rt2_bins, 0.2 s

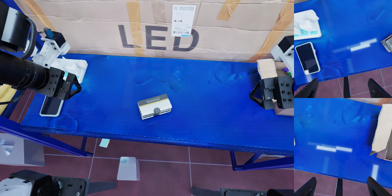R 263 -288 206, 40 7 -91, 16 -99 0, 85. L 273 263 199, 38 -10 -92, -27 -96 -1, 85. Camera 49 2 559, 47 6 -88, 6 -100 -3

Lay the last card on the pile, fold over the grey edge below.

0 128 128 128 128 128 128 24 127 140 131 127 125 138 26
